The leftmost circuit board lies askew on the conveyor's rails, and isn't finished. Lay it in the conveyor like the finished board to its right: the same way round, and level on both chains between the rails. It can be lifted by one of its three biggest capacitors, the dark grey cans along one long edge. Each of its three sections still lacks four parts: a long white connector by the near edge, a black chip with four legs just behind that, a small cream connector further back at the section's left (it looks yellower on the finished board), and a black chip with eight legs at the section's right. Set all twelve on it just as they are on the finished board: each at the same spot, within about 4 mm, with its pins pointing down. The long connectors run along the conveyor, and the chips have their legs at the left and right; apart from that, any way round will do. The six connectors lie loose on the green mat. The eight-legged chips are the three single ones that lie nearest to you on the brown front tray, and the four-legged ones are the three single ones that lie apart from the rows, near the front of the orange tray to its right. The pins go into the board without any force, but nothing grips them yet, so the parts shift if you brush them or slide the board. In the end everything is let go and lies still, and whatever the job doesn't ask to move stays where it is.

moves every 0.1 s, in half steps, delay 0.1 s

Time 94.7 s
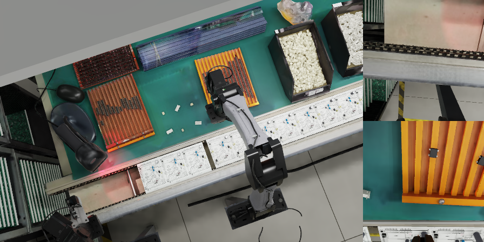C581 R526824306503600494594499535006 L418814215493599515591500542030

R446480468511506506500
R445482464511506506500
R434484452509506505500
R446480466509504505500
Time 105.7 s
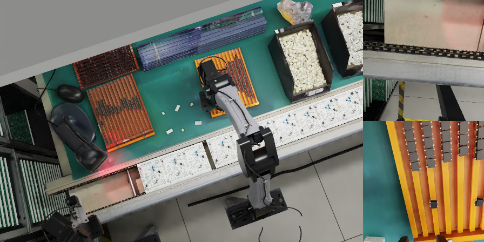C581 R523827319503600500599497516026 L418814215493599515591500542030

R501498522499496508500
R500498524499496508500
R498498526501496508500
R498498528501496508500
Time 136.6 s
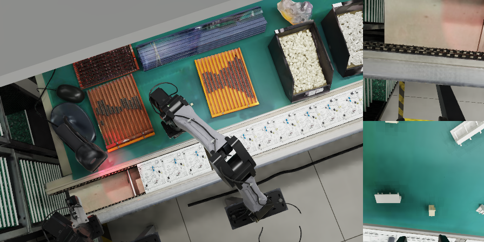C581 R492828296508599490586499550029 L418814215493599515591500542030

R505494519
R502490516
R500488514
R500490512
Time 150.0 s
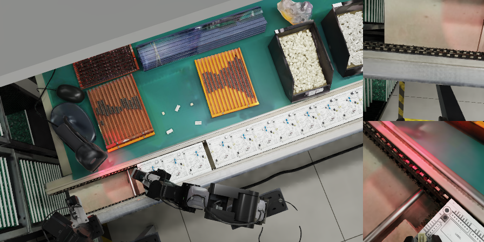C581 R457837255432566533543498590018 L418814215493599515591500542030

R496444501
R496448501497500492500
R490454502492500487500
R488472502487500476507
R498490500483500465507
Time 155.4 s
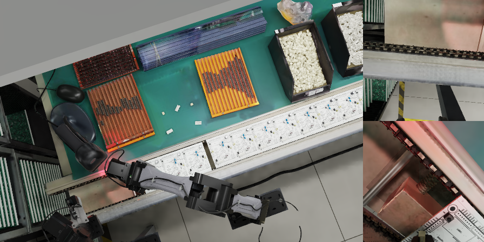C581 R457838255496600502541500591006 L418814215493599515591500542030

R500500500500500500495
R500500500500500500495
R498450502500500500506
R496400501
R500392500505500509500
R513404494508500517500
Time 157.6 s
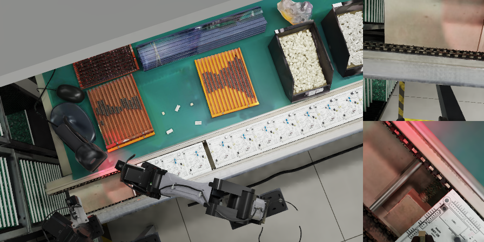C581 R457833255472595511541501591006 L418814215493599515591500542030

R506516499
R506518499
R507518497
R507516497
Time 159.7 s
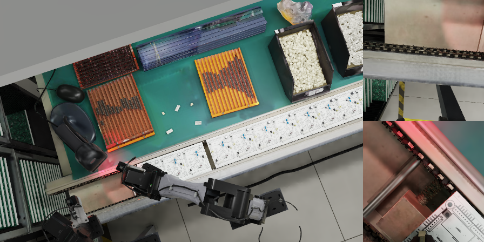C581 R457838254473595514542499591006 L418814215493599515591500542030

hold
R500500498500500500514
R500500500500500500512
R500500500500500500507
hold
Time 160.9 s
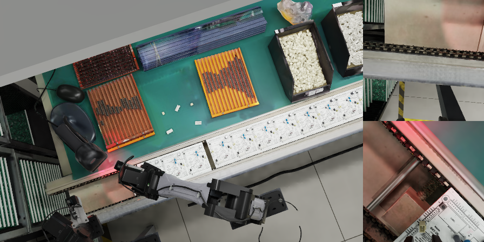C581 R457830255474596514543499590017 L418814215493599515591500542030

R550432558480548501523
R551462552476552498513
R546466547476552500500
R538466546477552505500
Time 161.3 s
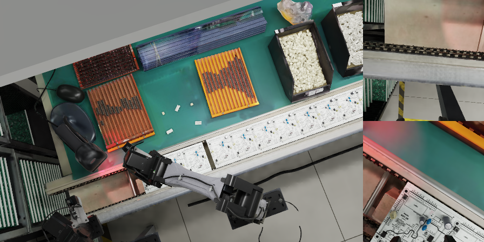C581 R464824265478597513564504577039 L418814215493599515591500542030

R533466547479552507500
R533476549481554507500
R533484549481554505500
R533490549481554505500
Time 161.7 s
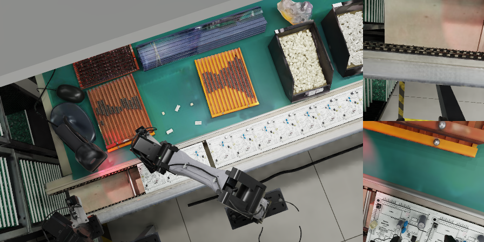C581 R470824273480598510582510557039 L418814215493599515591500542030

R535498550479554503500
R535496550480554501500
R537496550478554501500
R535490548480554499500
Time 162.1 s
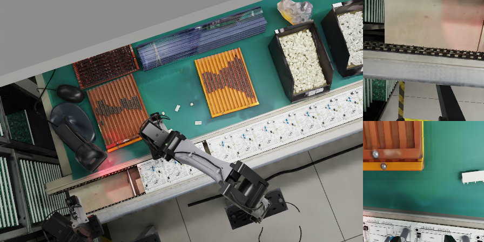C581 R475825282482598509594515532039 L418814215493599515591500542030

R537488548480556499500
R538488546480556499500
R540490546478556497500
R542492545478556497500
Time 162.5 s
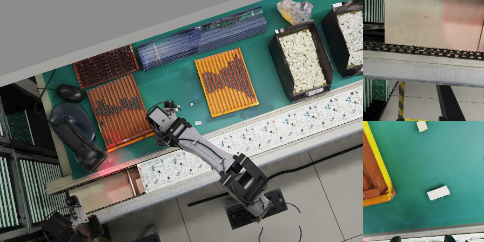C581 R481824291483598507599516504039 L418814215493599515591500542030

R542490545478556497500
R544492543479556495500
R544492543479556495500
R544492541481556495500
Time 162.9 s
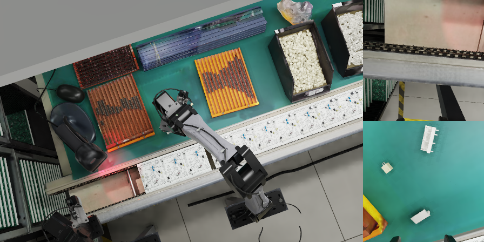C581 R486824300486599505596515476039 L418814215493599515591500542030

R547494539481556495500
R547494539481556493500
R546494541481558493500
R549494540481558493500
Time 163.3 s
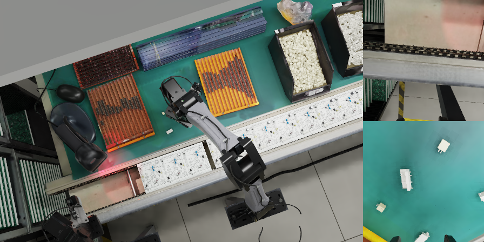C581 R492824309488599504586512450039 L418814215493599515591500542030

R551496538481558491500
R540494520483542493500
R538498516483538491500
R537502510483534491500
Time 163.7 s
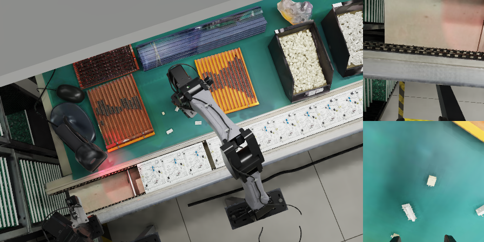C581 R497825317490600502571508430039 L418814215493599515591500542030

R536502515485534492500
R535502509487528492500
R532502505489520492500
R528502502491514495500
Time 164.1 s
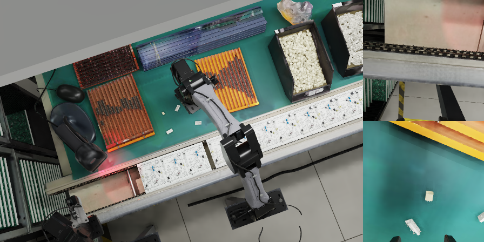C581 R500826320492600500561505421039 L418814215493599515591500542030

R526504504491510495500
R527504506491510495500
R527504508493510495500
R525504506493508495500
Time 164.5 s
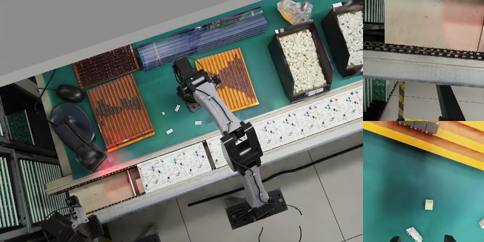C581 R501827322492600499557504418039 L418814215493599515591500542030

R524502504493506495500
R520500501493506495500
R518496501493504495500
R516494498493504495500
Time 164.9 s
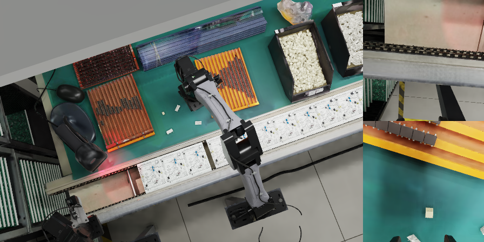C581 R502829323493600499556503417039 L418814215493599515591500542030

R517494496493504495500
R519496493493504495500
R520496491493504495500
R517496492493502495500
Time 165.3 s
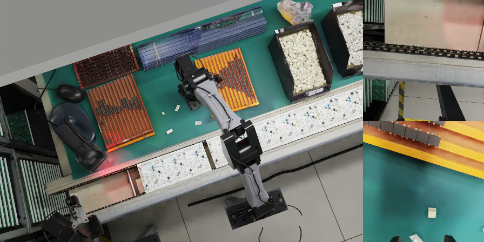C581 R502828323493600499555503417039 L418814215493599515591500542030

R513498494495502495500
R507498495
R505500495
hold
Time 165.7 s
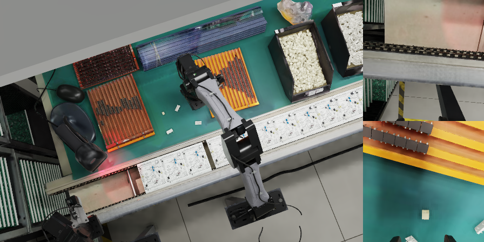C581 R504828322494600496554500416039 L418814215493599515591500542030

hold
hold
hold
R496512501492500515500
R494524499483500530500
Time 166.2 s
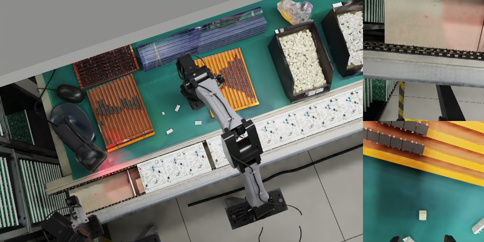C581 R504828322495600496554499416039 L418814215493599515591500542030

R494524499484500528500
R490526499483496534500
R479524495485492536500
R473524492484492538500
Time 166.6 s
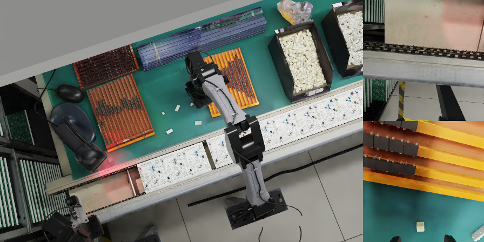C581 R507831323485598488551497414039 L418814215493599515591500542030

R477520495489492531500
R479518495495492523500
R480518497497492518500
R482520495500492514500
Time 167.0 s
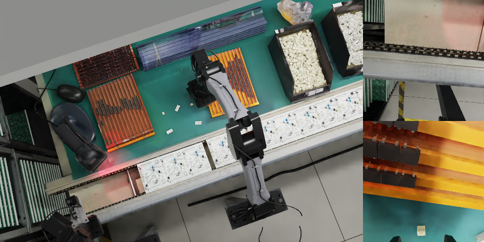C581 R506833323476596483551498414039 L418814215493599515591500542030

R485524494498494512500
R487524494499494510500
R488520496499494510500
R489516494501494510500
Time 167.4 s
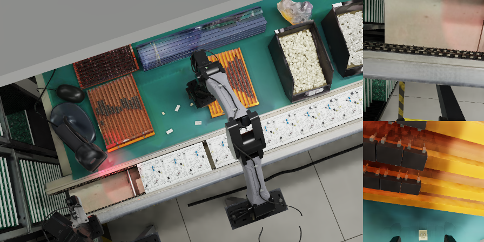C581 R505835323475595483552498415039 L418814215493599515591500542030

R489512494501494510500
R489510494501494510500
R488506496501496510500
R488504496501496510500
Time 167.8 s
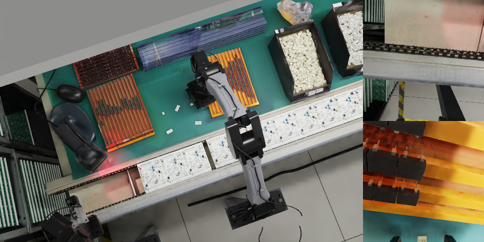C581 R505836322474595482552498415039 L418814215493599515591500542030

R490502497501496508500
R494498499501496506500
R496498501
R496498501
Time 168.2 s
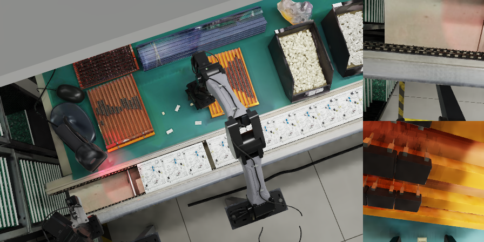C581 R504837322471594481554499416039 L418814215493599515591500542030

hold
hold
hold
R500500500500500498495
R500500500500500498495
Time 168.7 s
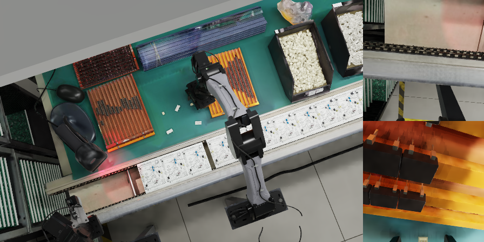C581 R504837322471594481554500416039 L418814215493599515591500542030

R500500500500500498492
R502500500500500498492
R502500500500502498492
R502500500500502498492
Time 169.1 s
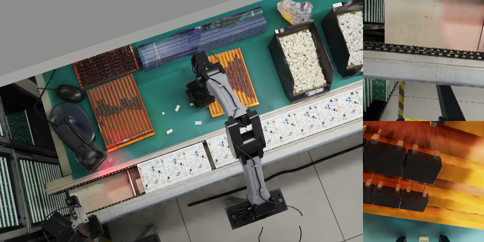C581 R504837322470594482554501416029 L418814215493599515591500542030

R502500500500502498492
R502500500500502498492
R502500500500500498492
R502500500500500498492
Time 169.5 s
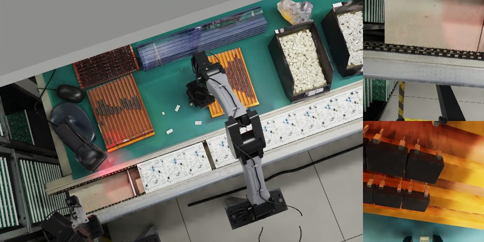C581 R504837322470594482554501416018 L418814215493599515591500542030

R502498500500502500493
R502498500500502500494
R502500500500500500495
R500500500500500500495
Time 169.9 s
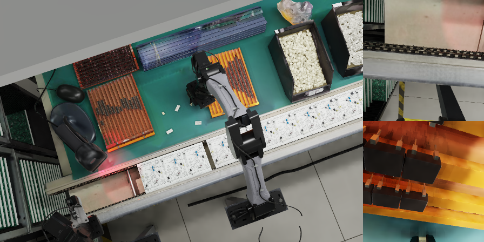C581 R504837322471594482554500416008 L418814215493599515591500542030

R500498500500500500495
R500498500500500500495
R500498500500500500506
R500450502
R497400504
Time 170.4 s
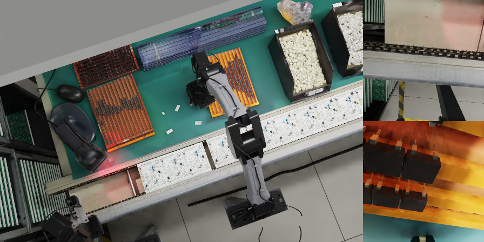C581 R504837322471594482554500416007 L418814215493599515591500542030

R485384476507494509500
R474384442513486520500
R470418405514478526500
R451444406523472536500
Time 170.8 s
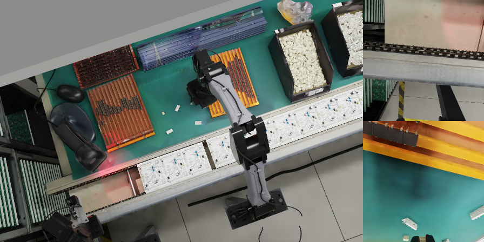C581 R504825318469594484555504417007 L418814215493599515591500542030

R447466446523476534500
R444478455529476539500
R441478459534474541500
R449474462529476537500
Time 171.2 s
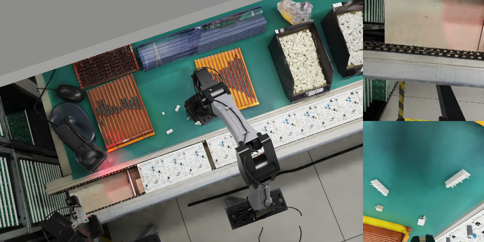C581 R501824304460591486561515423007 L418814215493599515591500542030

R441462463537474540500
R435462464542474545500
R447470462533478537500
R441466459537476538500
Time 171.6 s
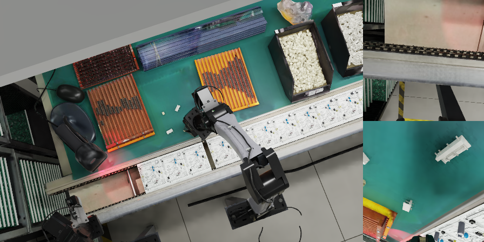C581 R497825294451587492566531431007 L418814215493599515591500542030

R435464462542476543500
R444468466537478536500
R453462489556446529500
R459458518579416524500
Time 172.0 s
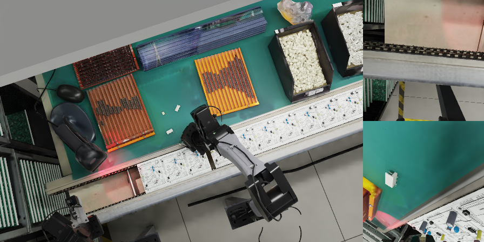C581 R493826284443582497568545442007 L418814215493599515591500542030

R469462520599388517500
R474466510609374512500
R479470507614366509500
R479470507618362509500
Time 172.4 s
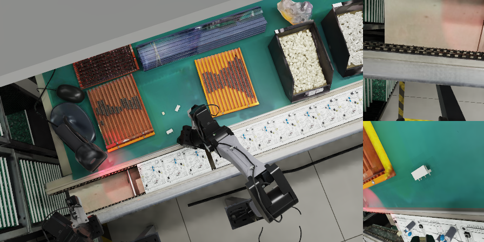C581 R490824286440580500580560499007 L418814215493599515591500542030

R479470505618360507500
R479470505620358508500
R467474477603390517500
R455476449585420527500
